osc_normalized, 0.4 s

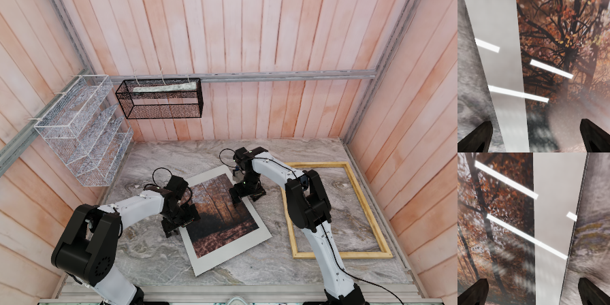R 378 -42 20, -13 18 -98, 42 -88 -22, 87. L 275 180 20, 10 -20 -98, 43 -87 22, 87. Camera -123 -7 828, 70 3 -72, 1 -100 -3

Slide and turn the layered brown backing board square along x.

[-0.082, -0.027, 0.003, -0.030, 0.082, -0.022, -0.94, 0.101, -0.060, 0.051, -0.056, -0.108, -0.033, -0.94]
